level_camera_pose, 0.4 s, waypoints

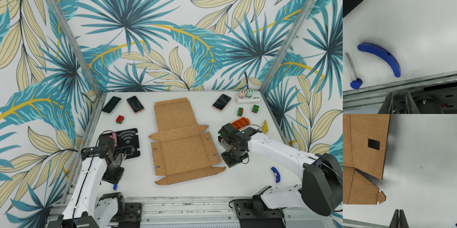R 275 785 325, 6 100 4, 91 -8 40, 0. L -270 768 243, -8 100 -2, 95 7 -30, 17. Camera 859, -1 78 62, 100 2 0
R569696331506600504591492540000 L433692311492600498595507470017

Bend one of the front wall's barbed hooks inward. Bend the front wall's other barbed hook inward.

R570699331510599504592489537000 L463691310489599498599511499002
